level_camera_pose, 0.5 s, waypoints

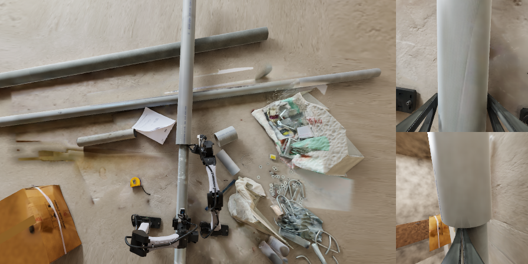R -64 1325 202, -83 39 39, 41 91 -3, 0. L -113 1377 -295, -10 90 43, 99 12 -1, 77. Camera 1459, 0 97 23, 100 0 0
R484831300417539539541591497000 L472844176490590543599512499077

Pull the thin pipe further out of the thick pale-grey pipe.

R484832300417541539543590496000 L470844150491588546599511498037
